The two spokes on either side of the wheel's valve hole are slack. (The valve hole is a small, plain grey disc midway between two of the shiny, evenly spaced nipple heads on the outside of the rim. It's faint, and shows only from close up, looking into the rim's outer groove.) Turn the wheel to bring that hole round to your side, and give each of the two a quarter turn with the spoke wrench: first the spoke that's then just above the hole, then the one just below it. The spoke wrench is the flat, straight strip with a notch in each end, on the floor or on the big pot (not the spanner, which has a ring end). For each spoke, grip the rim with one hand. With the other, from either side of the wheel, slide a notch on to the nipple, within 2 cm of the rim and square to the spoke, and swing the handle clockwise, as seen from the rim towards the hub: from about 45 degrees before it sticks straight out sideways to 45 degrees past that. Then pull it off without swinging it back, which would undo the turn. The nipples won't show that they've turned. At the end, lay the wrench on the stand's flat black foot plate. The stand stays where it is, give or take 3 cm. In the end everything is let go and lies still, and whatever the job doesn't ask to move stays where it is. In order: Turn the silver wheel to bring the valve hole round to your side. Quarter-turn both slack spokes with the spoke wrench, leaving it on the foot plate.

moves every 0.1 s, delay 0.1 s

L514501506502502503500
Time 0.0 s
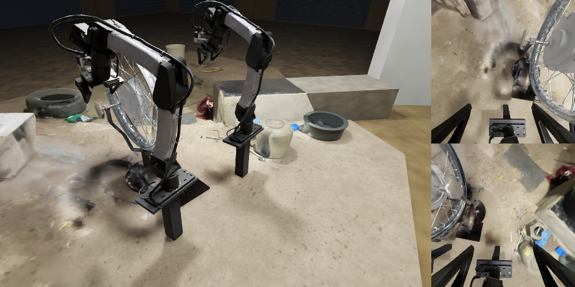C532 R485591582463588528559499581092 L397591468464588530562499578092

L527502512505504507500
L538499516508505510500
L528494509507502509500
L527498507507502508500
L528505509508503509500
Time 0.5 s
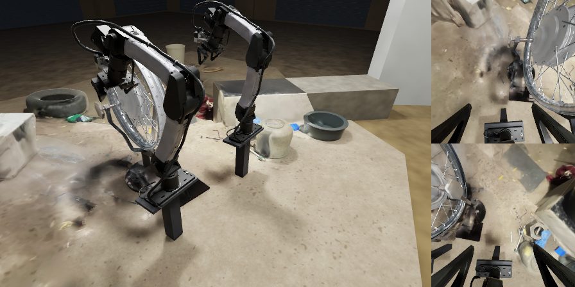C532 R485591582463588528559499581092 L409592473459583538568500573092

L535508510508505509500
L536507507511506511500
L534509507512506511500
L526510504510503508500
L524511503511504508500
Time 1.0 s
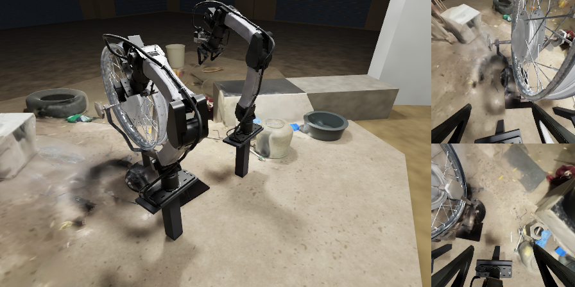C532 R485591582463588528559499581092 L425596477456571555578501562092

L523514505513505509500
L526516506515508509500
L524515506517507509500
L522515507518507508500
L521515508518506508500
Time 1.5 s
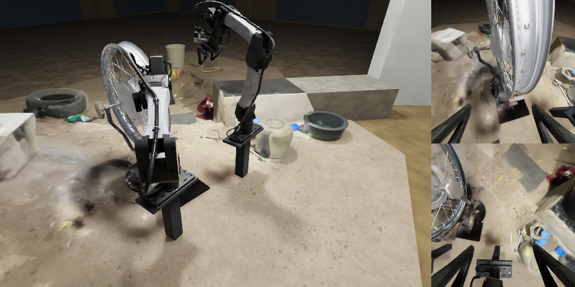C532 R485591582463588528559499581092 L439604482462553576589499545092

L521514508518506507500
L521515507519506506500
L520514505518504506500
L517513503516503505500
L512510502513500504500
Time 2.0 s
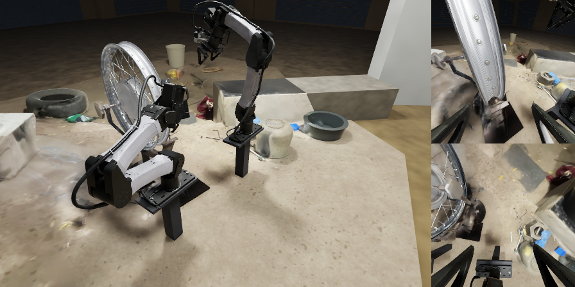C532 R485591582463588528559499581092 L455613487479528594597497523092

L507508499511498504500
L506507498508499504500
L504505497507498503500
L502503497506498503500
L502503498505499502500
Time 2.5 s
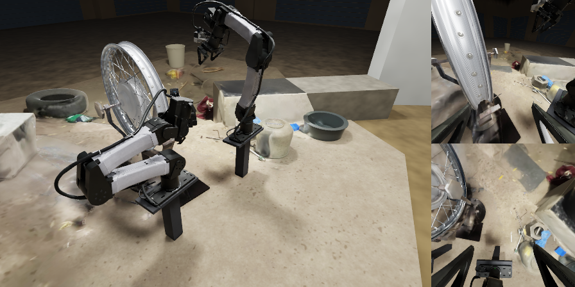C532 R485591582463588528559499581092 L461617487482517597598497519092

L501502498504499502500
L503502499504500502500
L504502499504500502500
L504503499503500503500
L501502499502500502500
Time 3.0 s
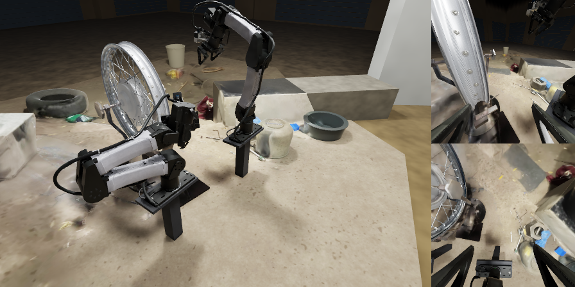C532 R485591582463588528559499581092 L463619487483512598598497518092

hold
L499498499
hold
hold
hold
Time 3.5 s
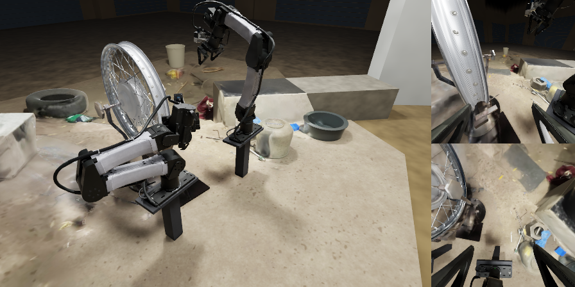C532 R485591582463588528559499581092 L463619487482511598598498518092

hold
hold
hold
hold
L494506504499493500500
L487512508497487499500
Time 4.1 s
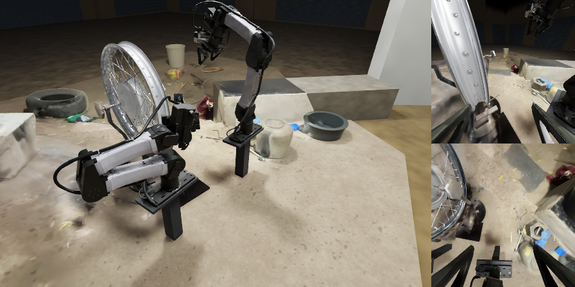C532 R485591582463588528559499581092 L463618487482511598598497518092

L481519511495481500500
L478522511495479498500
L477522510496479497500
L475522509497479496500
L474522508497478495500
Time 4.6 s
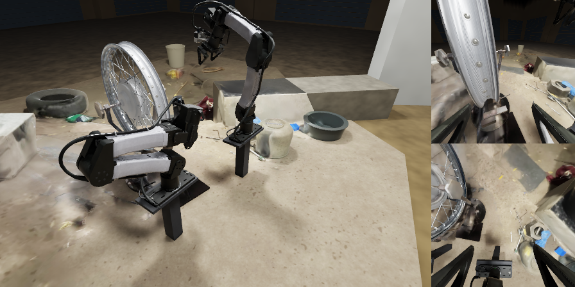C532 R485591582463588528559499581092 L455626492457516589590500544092

L473522508497478495500
L474520511498478495500
L475517514499478494500
L478510516500485495495
L482499520504492494495
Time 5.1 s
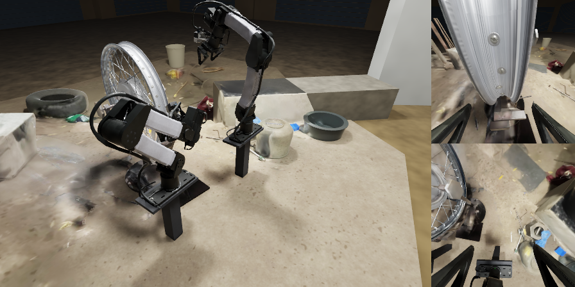C532 R485591582463588528559499581092 L444637496434524571574505567090

L489494517504498496491
L495500512498501500491
L499502507495502501491
L500502504496502500491
L500491503497501499491
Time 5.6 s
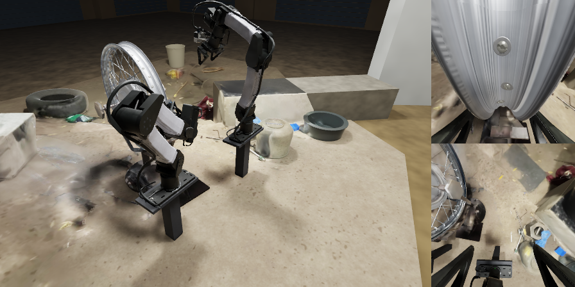C532 R485591582463588528559499581092 L442636499433523570572500569074

L501479502498501498491
L502463505501500496491
L499455504504498496491
L496446505505496495491
L494441505505496495491
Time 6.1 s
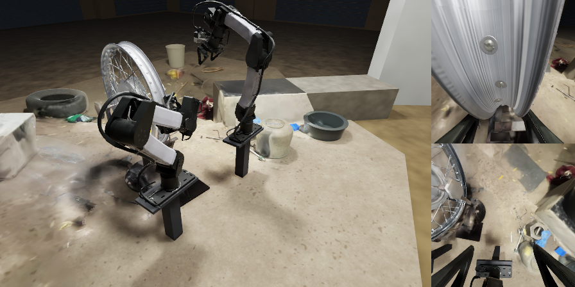C532 R485591582463588528559499581092 L443630499436530571575506565061

L490434508505495495491
L487427511506495496495
L482420515507494497495
L483431514509493499495
L482437514506494500506
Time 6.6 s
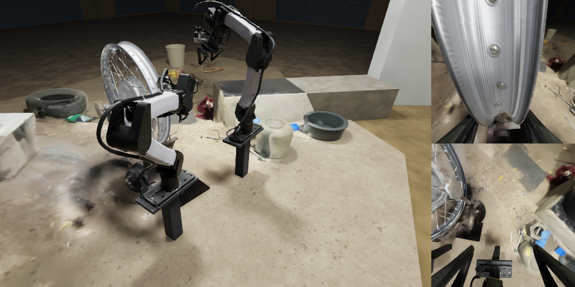C532 R485591582463588528559499581092 L441612500439535571575498566058

L477434518500495500500
L473423523501496500500
L473433524501497501500
L475446522498499500506
L475454524
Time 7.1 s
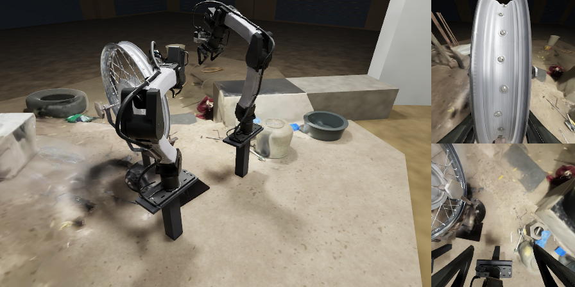C532 R485591582463588528559499581092 L434592507437538567572498569058

L473457527500501501500
L471459529
L470462531
L469466532502501501500
L470469532
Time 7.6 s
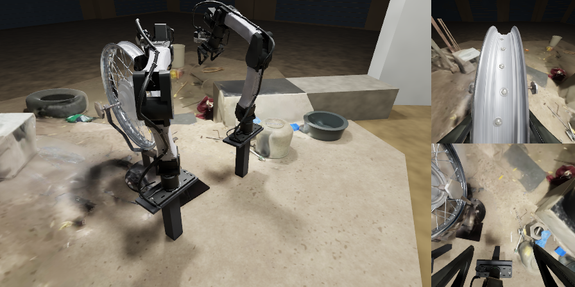C532 R485591582463588528559499581092 L423578518436539566572500570058

L477477524
L476479526502502501500
L474480528
L476482526
L481486520
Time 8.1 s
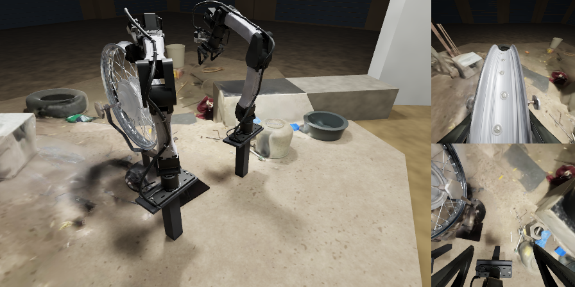C532 R485591582463588528559499581092 L413571529435538567572500570058

L487489515
L491490510502501500529
L492491508502501500529
L495490505502501500515
L497485503
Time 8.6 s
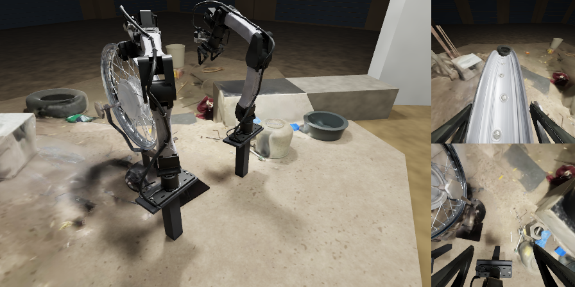C532 R485591582463588528559499581092 L410569532435538566572501569086

L507481492502503500500
L517480482501506499500
L525477473502508499500
L522473478505508500500
L524482477505507500500
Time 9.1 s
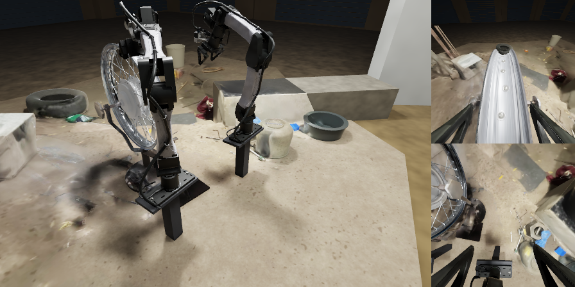C532 R485591582463588528559499581092 L413566527438538568574501567086

L527498476501507499500
L531509474498507498500
L531512472498506498500
L529514471499505498500
L527517470499503498500
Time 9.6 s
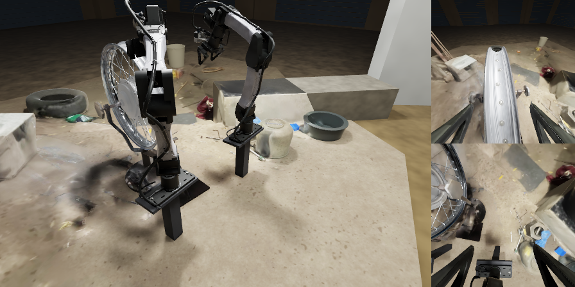C532 R485591582463588528559499581092 L426565516445537575581501559086

L517512478
L516515480501501498500
L517522480501501498500
L520525479501502498500
L519524480504503499500
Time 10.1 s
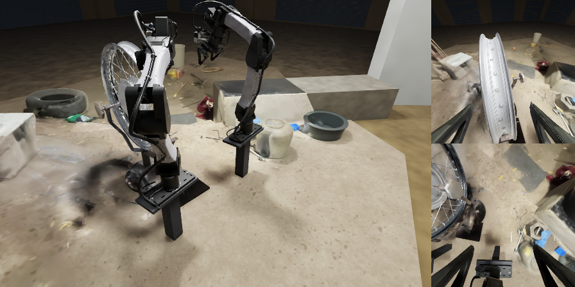C532 R485591582463588528559499581092 L436573506451538578585502552086

L518527482506504499500
L513523487505503499500
L512525488505503500500
L514527489506504500500
L513530490503504501500
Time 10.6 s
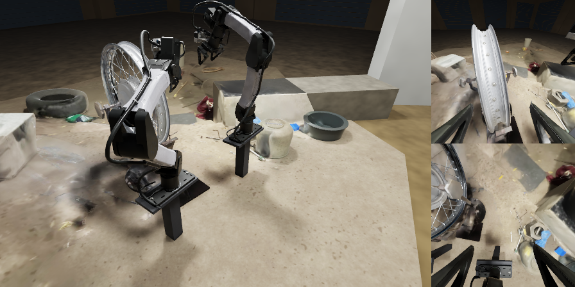C532 R485591582463588528559499581092 L444582499458530586590498544086

L512529489504504501500
L514530488505504501500
L513530488505504501500
L513530488505504501500
L513531487505504501500
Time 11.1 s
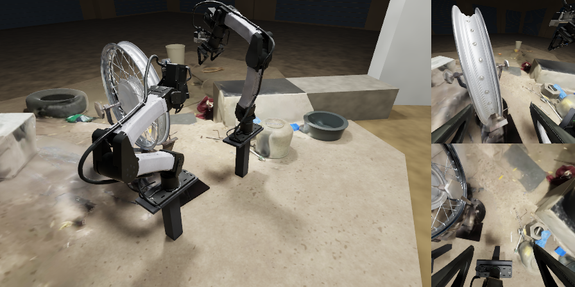C532 R485591582463588528559499581092 L453598494469523592594497533086

L512530488505504501500
L511529488505503501500
L510527488505502501500
L508524489505501501500
L502514493504499500500
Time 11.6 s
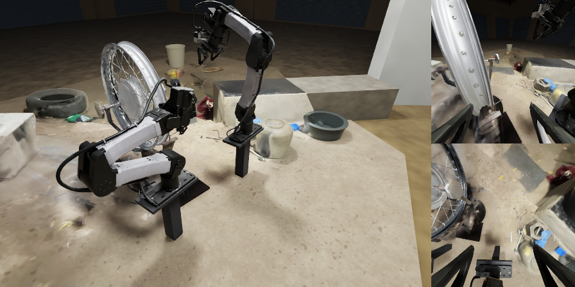C532 R485591582463588528559499581092 L460610490479517596598499522086

L499511494503498500500
L501510495503499500500
L503511495
L502509496502499499500
L501507496502499499500
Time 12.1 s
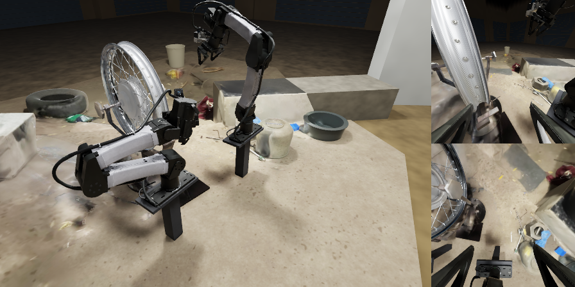C532 R485591582463588528559499581092 L463616487481513597598500519086

L500506497503499498500
L501506497502500498500
L501506497
L501506497501500499500
L500504498
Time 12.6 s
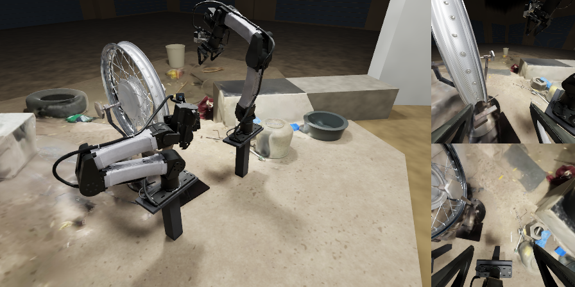C532 R485591582463588528559499581092 L464618486483511598598499517086

L498503499
L498501500
hold
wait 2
L492506505499493499500
L486511509498486498500
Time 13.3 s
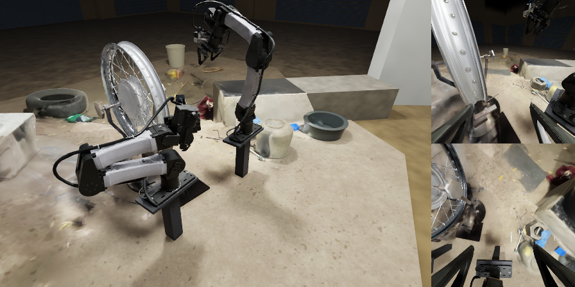C532 R485591582463588528559499581092 L464619486482510598598498518086

L481518512496482499500
L480522512494481499500
L477522511495481498500
L476521511496481497500
L475521510496481496500
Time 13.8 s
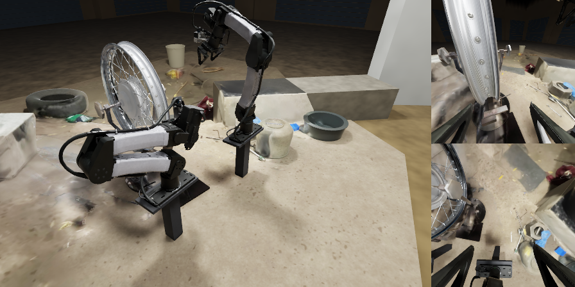C532 R485591582463588528559499581092 L456626491457515589590499543086

L476522511496481497500
L477521514496482496500
L477521516496482495500
L481514518498489495500
L486503521501495495500
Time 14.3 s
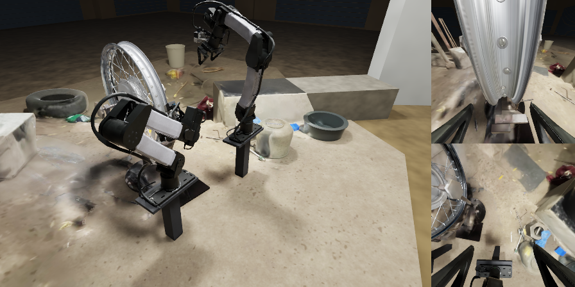C532 R485591582463588528559499581092 L444636495434522572574502567086

L493497518501500497495
L497499514497503500495
L501498510497504501491
L502497507497503501491
L503489505497503500491
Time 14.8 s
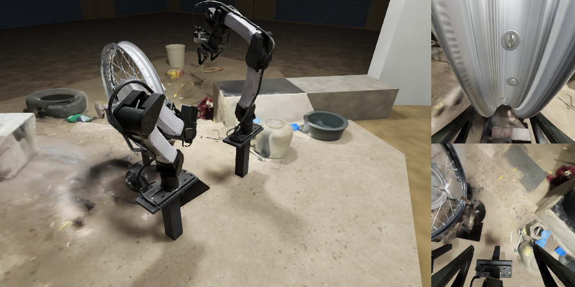C532 R485591582463588528559499581092 L441636499432523570571498570077

L503480504498502499491
L503467505500501498491
L501459504502499498491
L498452504503497497491
L496446504504496497491
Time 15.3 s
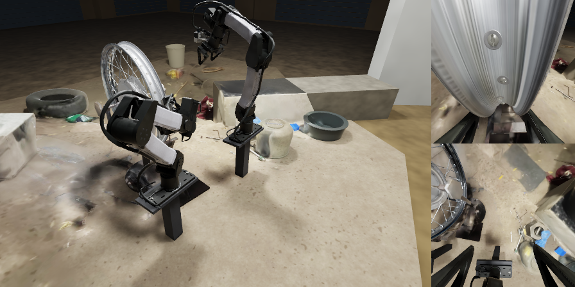C532 R485591582463588528559499581092 L442631499437530571575504566061

L492439505505495497491
L489431508506495498495
L486425511507495499495
L482419515507494500495
L483432513508494501506
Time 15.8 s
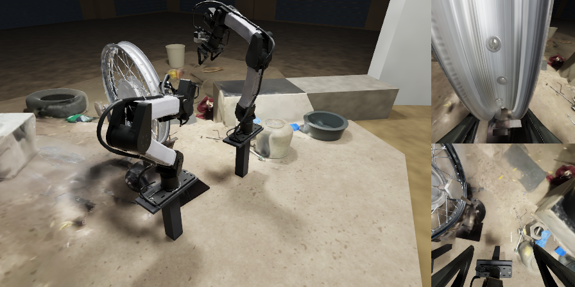C532 R485591582463588528559499581092 L441614501440538570576500566059

L483441513504495502500
L483452513500497501506
L480452517498498499500
L478450519498499499500
L476452522
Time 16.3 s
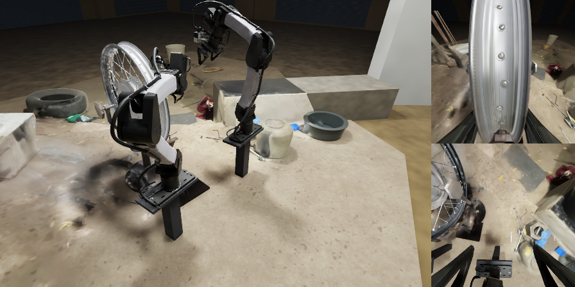C532 R485591582463588528559499581092 L436596506438537569574498568058

L475455523
L474458524
L473460525
L472465528500500502500
L472468529
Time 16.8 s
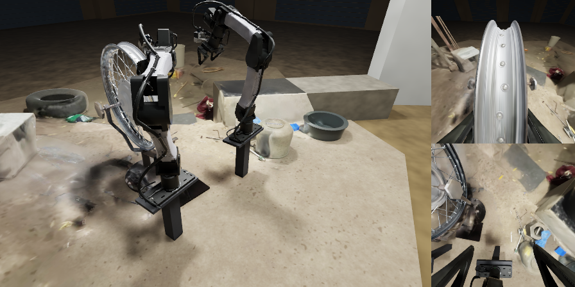C532 R485591582463588528559499581092 L426581515437538567572498569058

L471471530
L470473531501501502500
L478480523
L478483524
L475482527
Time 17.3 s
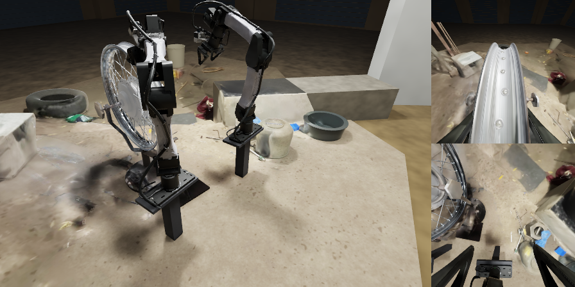C532 R485591582463588528559499581092 L416572526436537567572499570058

L478484524
L484488518
L489491512
L491491511501502501529
L492492509501501502529
